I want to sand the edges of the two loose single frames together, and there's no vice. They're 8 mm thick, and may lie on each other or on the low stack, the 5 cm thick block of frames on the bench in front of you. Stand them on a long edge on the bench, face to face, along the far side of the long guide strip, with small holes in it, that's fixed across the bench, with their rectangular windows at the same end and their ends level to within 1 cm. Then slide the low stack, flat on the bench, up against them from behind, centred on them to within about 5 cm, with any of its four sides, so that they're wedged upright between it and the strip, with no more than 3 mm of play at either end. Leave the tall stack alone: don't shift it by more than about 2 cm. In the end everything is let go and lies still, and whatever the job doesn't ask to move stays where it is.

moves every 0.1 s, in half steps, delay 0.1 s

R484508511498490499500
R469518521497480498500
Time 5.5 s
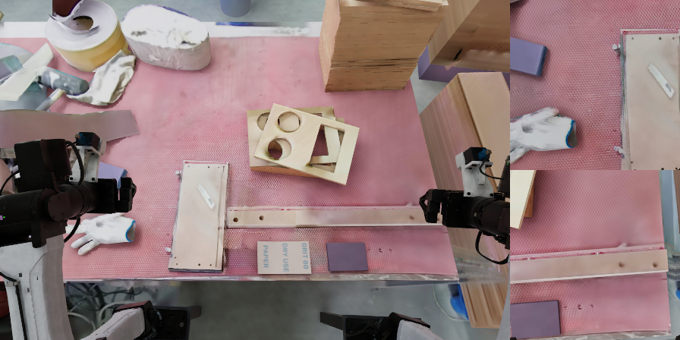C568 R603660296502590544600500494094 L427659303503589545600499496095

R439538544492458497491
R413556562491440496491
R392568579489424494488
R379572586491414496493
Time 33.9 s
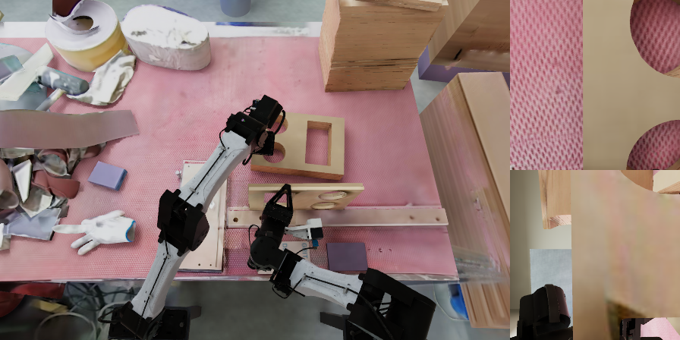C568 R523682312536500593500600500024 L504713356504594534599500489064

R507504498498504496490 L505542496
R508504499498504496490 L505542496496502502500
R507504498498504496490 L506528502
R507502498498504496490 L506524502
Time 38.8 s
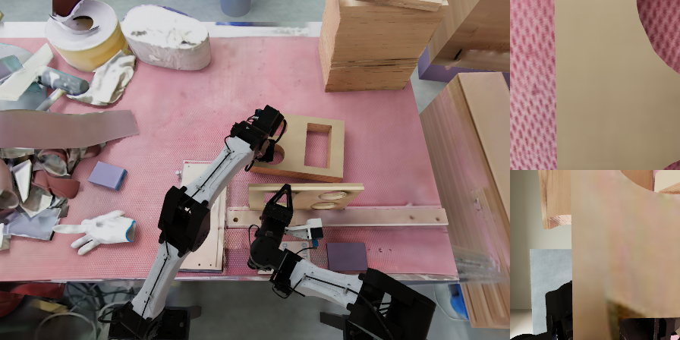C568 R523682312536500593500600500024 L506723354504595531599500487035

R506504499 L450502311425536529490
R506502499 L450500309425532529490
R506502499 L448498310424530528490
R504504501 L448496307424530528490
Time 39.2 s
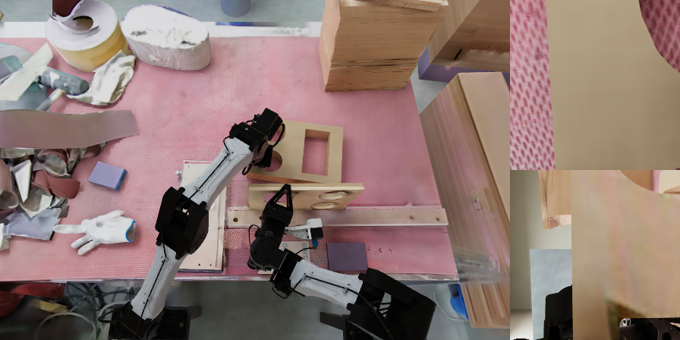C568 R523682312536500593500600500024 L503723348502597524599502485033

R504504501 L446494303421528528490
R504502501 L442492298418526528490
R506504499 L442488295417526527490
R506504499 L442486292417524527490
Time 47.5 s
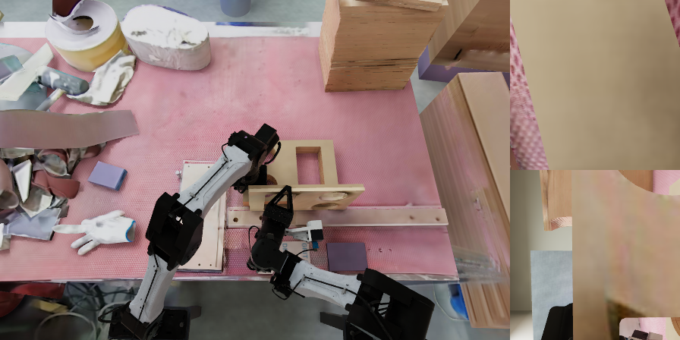C568 R523682312537499593500600500024 L499723325499600497600501498032

R495540504495496496490 L492502481490506503490
R495540504495496496490 L492502481490506503490
R495540504495496496490 L492502481490506503490
R495540504496496495490 L492502481490506503490
R495540504496496495490 L492502481490506503490
R495540504495496496490 L495502481490506503490
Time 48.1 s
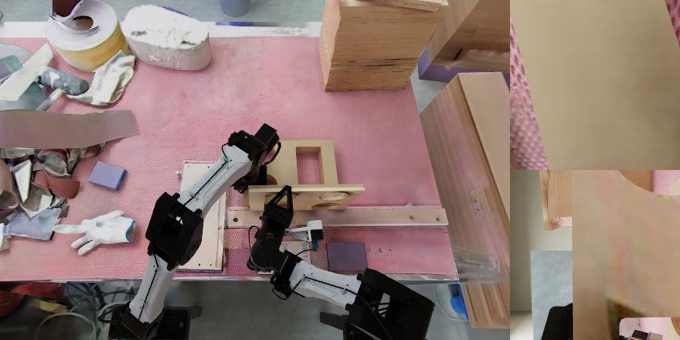C568 R523682312537499593500600500024 L499723325499600497600501498032

R495540504495496494490 L495502481490506503490
R496534502497496498490 L493502482490504503490
R499528502497498498490 L493502482490504503490
R500524500498500499490 L494502485493504502505
R501518498500502500490 L495502486493504502500
R501518498500502500514 L497502488494504501514
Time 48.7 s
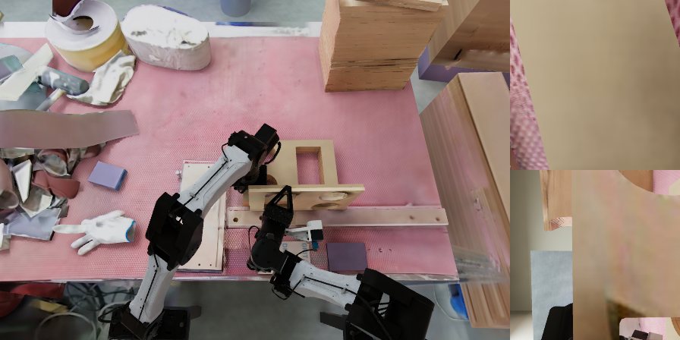C568 R523682312537499593500600500024 L499723325499600497600501498032

R501518498498502499510 L497500490494502501511
R501518498500500500523 L499496494497500500522
R496516505500496503513 L502490501502496501514
R494514508502494504522 L503466510503494502510
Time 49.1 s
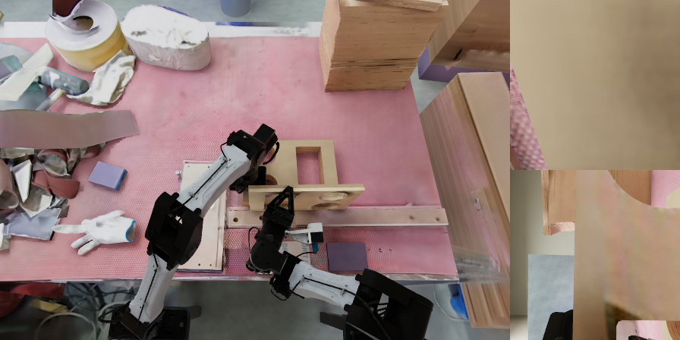C568 R524683310540500592503600499043 L498723323499600493600500493053

R493512510502494507515 L504444518508492503500
R491510508502494507522 L502424524509492502500
R491510508504492508515 L499420534514490501500
R489508492504488511513 L484424548521490499500
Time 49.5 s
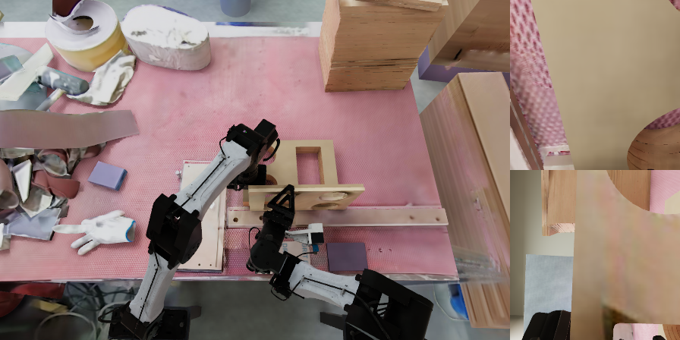C568 R525683310540500591505600498071 L498715321499599489600500492058

R485506476504484511505 L469430554525490497500
R487506478504484511500 L473452552524490498500
R492494471504482515500 L466436565533488493500
R499486469504478518500 L466414572541490489500
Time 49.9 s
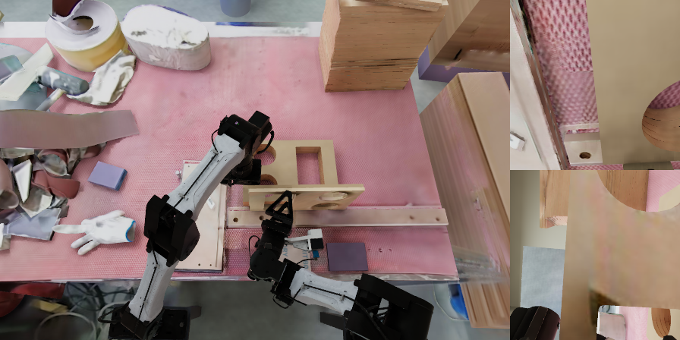C568 R524685306537500593508600497080 L494710322498599487600501492058

R499486469502478517500 L470408570544490488500
R507484480495474519500 L463400575547490488500
R516482492490470517500 L458402576547490488500
R520488497487472518500 L466416572543492490500
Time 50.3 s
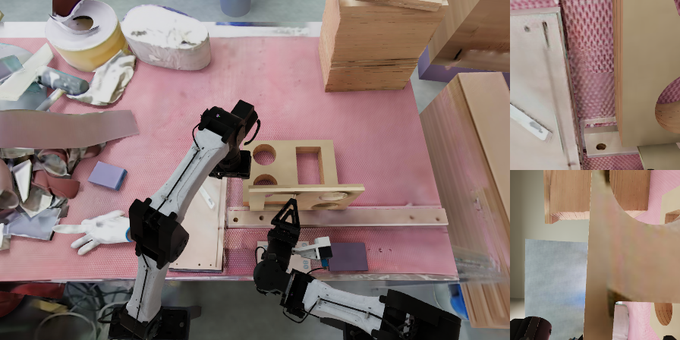C568 R526680300530501595506600497080 L487701326502600494600497492058

R527492498481468515500 L470422570540490490500
R527502501476466512500 L479426564539490492500
R523510503477470510500 L488432562539490492500
R519508505478472513500 L496438555538490493500
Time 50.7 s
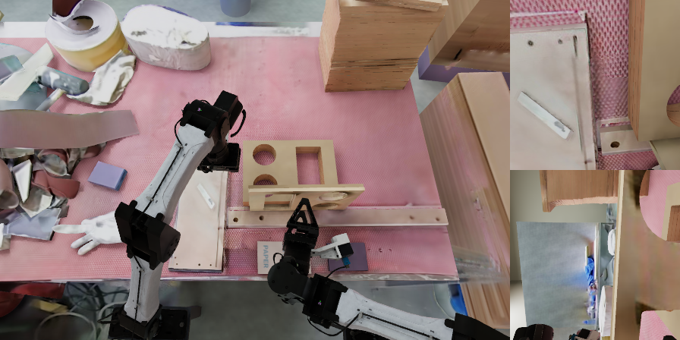C568 R532673298518508598502600492080 L482696329505600498600495492058

R510516503477474510500 L500442553536490495500
R510516503477474510500 L504446551535490494500
R509512502480478513500 L504448551535488494500
R506512502483482512500 L504448554535488494500
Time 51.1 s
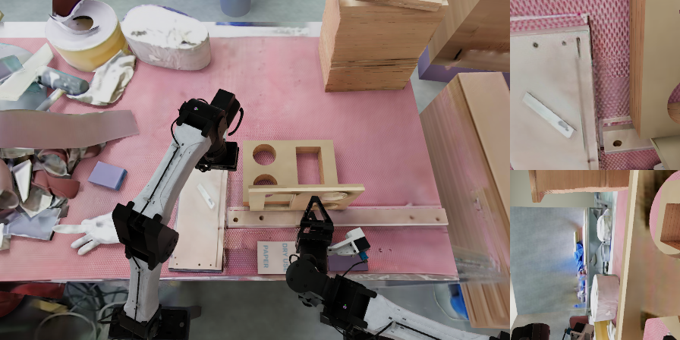C568 R536671298509516598503599484080 L481695329505600498599495491058

R502514501485484514500 L504448554535488494500
R502512501485484514500 L503450552535488494500
R503506502485486516500 L504450554535488494500
R503502502487486518500 L504448554535488494500
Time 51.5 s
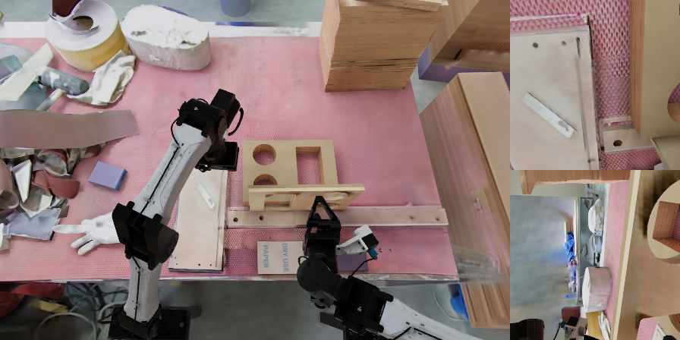C568 R538670297503521598506598479080 L481695329505600498599495491058

R498504503490490517500 L504450554535486494500
R492504504491492518500 L504450554535486494500
R488504506494494518500 L504448554535486494500
R490502507495496519500 L504448554535486494500
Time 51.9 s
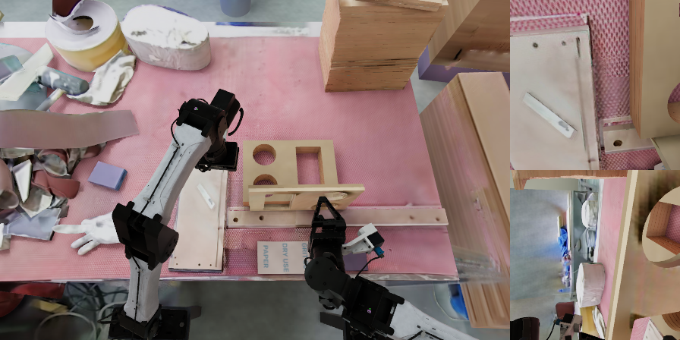C568 R540671296500524597507597476080 L481695329505600498599495491058

R490498507497496520500 L504448554535486494500
R491498508497496520500 L504448554535486494500
R491498508497498520500 L504448554535486494500
R491498508497498520500 L505454549532488494500
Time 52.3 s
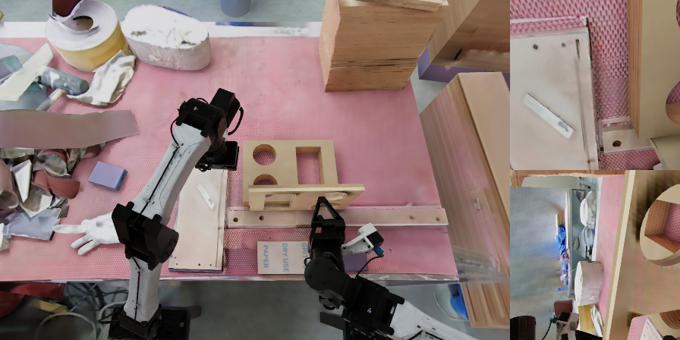C568 R539671296499525597508597475080 L481695329505600499599495491058

R491498508497498520500 L503466542526490495500
R491498508497498520500 L501484531517494498500
R491498508497498520500 L501498526511494498500
R490498507497498520500 L502502524510496500500
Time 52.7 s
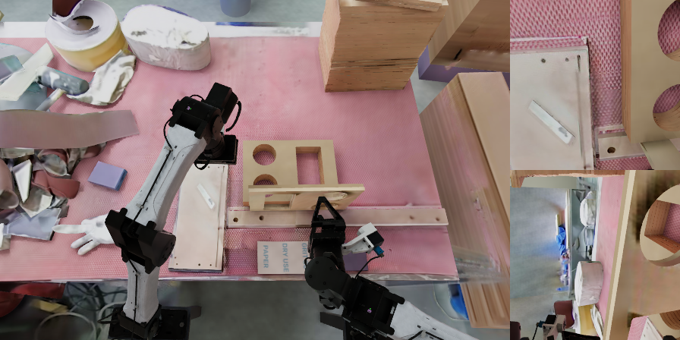C568 R540671296499525597507597475080 L481689332507599509600493494058

R490498507497498520500 L503502522510496500500
R491496506498498519500 L503502522508496499500
R491496506498498516500 L504502521508496499500
R492496507498498516500 L503502520508498499500
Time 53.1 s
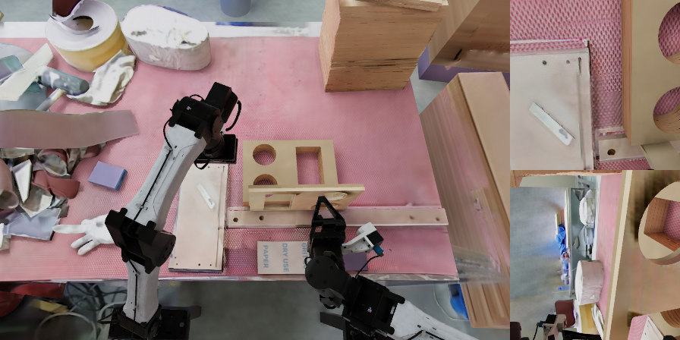C568 R539671297498526597506596474080 L481689333507599510600493494058

R494496505498498516500 L504502521508498499500
R494496505498498516500 L503502520508498499500
R492496504499498514500 L503502520507498500500
R492496504499500514500 L504502518507498500500
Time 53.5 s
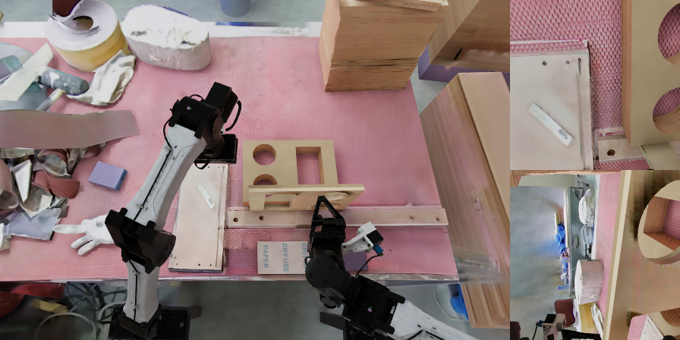C568 R539671297498526597506596474080 L481689333507599510600493494058

R494494505501500516500 L504502518507498500500
R494494505501500516500 L504502518507498500500
R494494505501500516500 L504502518508498499500
R494494505499500514500 L504502518508498499500
R494494505499500514500 L504502518507498500500
R494494505499500514500 L502504517506498499500
R492494504500498513500 L502504517506498499500
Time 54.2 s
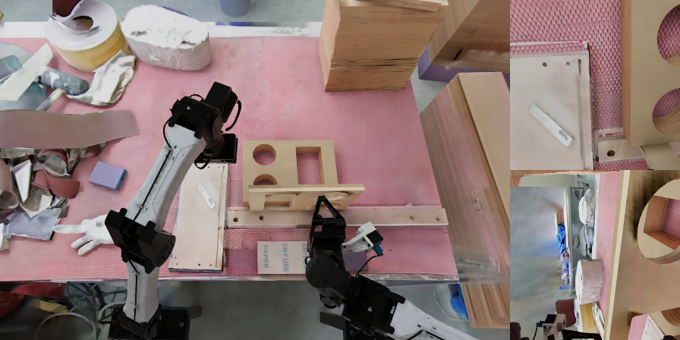C568 R539671297498526597505596474080 L481688333507599510600493494058

R492494504500498513500 L504504518506498499500
R495494504499498512500 L504504518506498499500
R495496504499498512500 L504504518506498499500
R495496504499500512500 L504504518506498499500
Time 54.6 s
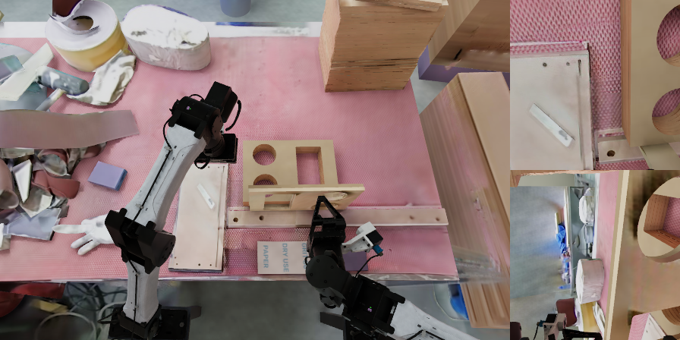C568 R539671297497526596504596474080 L481688333507599511600493494058

R495494504500500510500 L504504518506498499500
R495494504500500510500 L504506515
R495494504500500510500 L504506515
R495494504500500510500 L502508514
R495494504500500510500 L502508514
R495494504500500510500 L502508514
R495494504500500510500 L502508514
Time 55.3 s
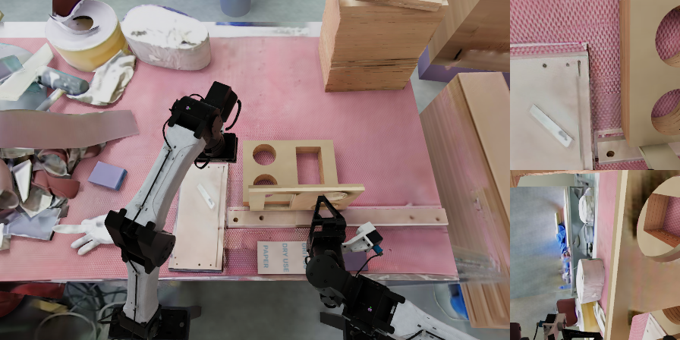C568 R539671297497526596503596474080 L481688333508599511600493494058

done
